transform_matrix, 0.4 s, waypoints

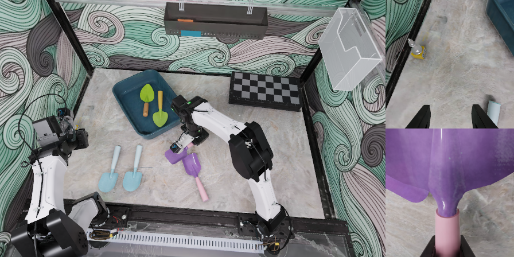R 308 -31 72, 4 -7 -100, 72 70 -2, 23. L 258 411 154, 64 16 -75, 24 -97 0, 45. Camera -110 -36 893, 50 2 -87, 6 -100 1
right matrix: -0.696 0.716 0.043 0.308 0.713 0.697 -0.070 -0.031 -0.080 -0.018 -0.997 0.072; gripper: 0.023
left matrix: 0.725 0.244 0.645 0.258 0.183 -0.970 0.161 0.411 0.664 0.002 -0.747 0.154; gripper: 0.045

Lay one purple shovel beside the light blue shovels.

right matrix: -0.975 0.212 0.062 0.254 0.210 0.977 -0.040 0.082 -0.069 -0.026 -0.997 0.060; gripper: 0.000
left gripper: 0.046
